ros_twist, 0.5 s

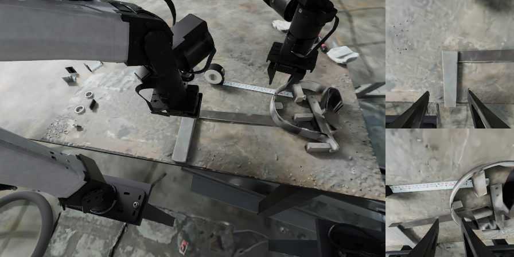R 366 -93 84, 1 3 -100, -24 -97 -3, 36. L 227 148 83, 20 0 -98, 2 -100 1, 66. Camera -29 21 457, 49 20 -85, 21 -97 -11

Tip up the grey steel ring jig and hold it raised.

right_twist: {linear: {x: -0.014, y: 0.002, z: -0.088}, angular: {x: 0.00, y: 0.02, z: -0.01}}
right_gripper: {position: 0.036}
left_twist: {linear: {x: 0.000, y: 0.001, z: -0.001}, angular: {x: 0.00, y: 0.00, z: 0.00}}
left_gripper: {position: 0.066}
